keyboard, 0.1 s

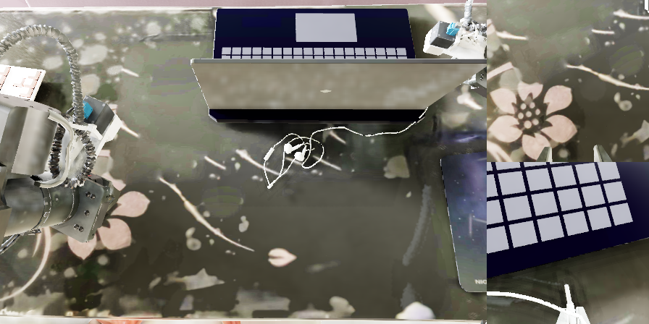R 328 666 500, -48 82 30, 27 -18 95, 6. L -196 539 237, 23 86 46, 89 0 -45, 31. Camera 691, -3 89 45, 100 3 0

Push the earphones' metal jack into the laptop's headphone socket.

R> s1 x6
